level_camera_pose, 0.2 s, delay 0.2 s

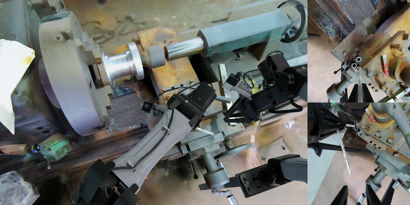R 241 615 230, -68 71 -17, 45 59 67, 29. L 66 662 234, -9 95 30, 35 -25 90, 7. Camera 893, 0 91 41, 100 0 0
R560654307432571483545559567029 L517665308491595530535475590007

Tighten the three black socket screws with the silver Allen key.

R560654307432571483545559567030 L517667308491595530535475590000
